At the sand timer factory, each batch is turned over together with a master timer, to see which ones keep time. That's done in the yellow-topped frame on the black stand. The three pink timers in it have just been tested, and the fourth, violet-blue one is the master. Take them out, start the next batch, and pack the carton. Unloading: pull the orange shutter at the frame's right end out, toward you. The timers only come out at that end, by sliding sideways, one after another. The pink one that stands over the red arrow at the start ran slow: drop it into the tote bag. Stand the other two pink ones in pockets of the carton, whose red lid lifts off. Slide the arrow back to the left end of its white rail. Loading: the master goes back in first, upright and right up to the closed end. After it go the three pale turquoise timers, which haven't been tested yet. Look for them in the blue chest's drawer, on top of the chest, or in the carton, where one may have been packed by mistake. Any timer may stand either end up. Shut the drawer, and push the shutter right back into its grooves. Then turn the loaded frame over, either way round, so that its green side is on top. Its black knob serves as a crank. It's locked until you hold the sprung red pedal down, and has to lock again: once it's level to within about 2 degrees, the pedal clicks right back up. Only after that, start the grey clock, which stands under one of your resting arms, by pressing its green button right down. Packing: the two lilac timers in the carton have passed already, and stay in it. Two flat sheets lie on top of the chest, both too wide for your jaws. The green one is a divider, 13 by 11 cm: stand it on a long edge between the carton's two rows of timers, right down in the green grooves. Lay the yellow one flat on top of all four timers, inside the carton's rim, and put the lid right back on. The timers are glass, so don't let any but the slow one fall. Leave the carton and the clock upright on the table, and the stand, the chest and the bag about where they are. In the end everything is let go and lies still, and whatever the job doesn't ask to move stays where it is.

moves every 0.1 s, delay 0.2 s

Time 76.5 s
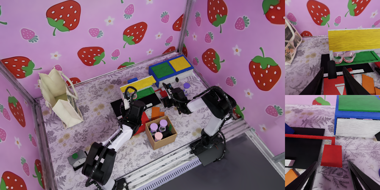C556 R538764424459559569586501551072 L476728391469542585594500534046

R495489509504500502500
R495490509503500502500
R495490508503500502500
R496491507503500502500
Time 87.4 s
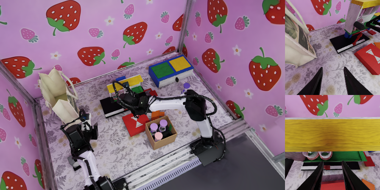C556 R475731406468552579593499538043 L430735361504552586600500495050

R487492500 L503495503502504500500
R487493499501500502500 L502494503502502500500
R491493499 L501495503
R494493498 L500497502
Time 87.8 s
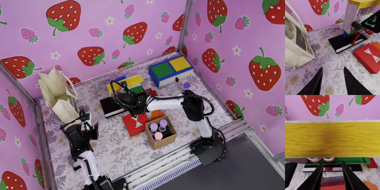C556 R472731406468552579593499538043 L431735361507551586600499492050

R495492498 L499498501
R495492498
R495492498
R497493499
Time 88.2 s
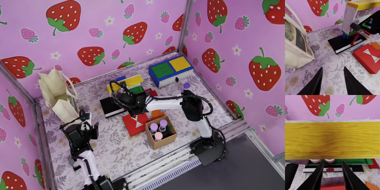C556 R471731406468552579593500538043 L431734362508550586600499491050

R499496500
hold
hold
hold
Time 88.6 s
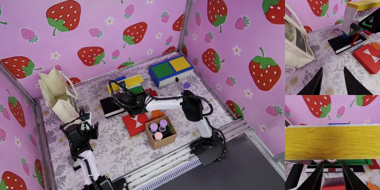C556 R470729406467551580593501538043 L431734362508550586600499491050

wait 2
R494504509500499500500
R488508517501498501500
R487513524
R488516528500499500500
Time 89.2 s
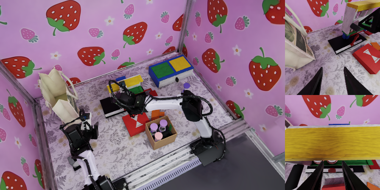C556 R469729406467550580593501538043 L431734362508550586600500491050

R492509522
R494501512
R496497503500498502500
R496496502
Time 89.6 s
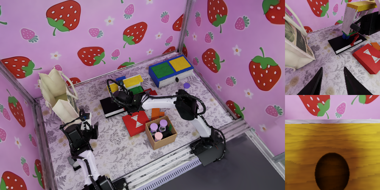C556 R468735413470551581593498536043 L431734362508550586600500491050

R504494506500497503500
R513492511501496504500
R523493513501496503500
R534492516500496502500
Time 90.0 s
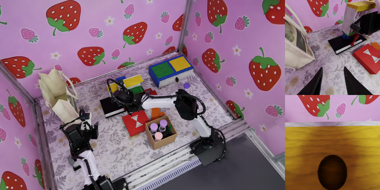C556 R467735413469550581593499537043 L431734362508550586600500491050

R538492518
R538492517
R535493515500498500500
R534494514
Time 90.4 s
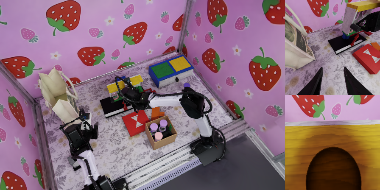C556 R477735418467549581593500537043 L431734362508550586600500491050

R524494509
R516494504500498500500
R507494501
R504494499
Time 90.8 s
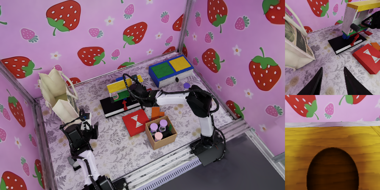C556 R486735422469550581593499536043 L431734362508550586600500491050

R504494499
R504495499
R504495499499498501492
R504495499499498501492
R503495500500499501484
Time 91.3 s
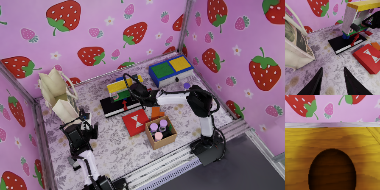C556 R487735422469550581593499537041 L431734362508550586600500491050

R502496501500500501484
R500497500500500501492
R499497500500500501492
R500498501501499500492
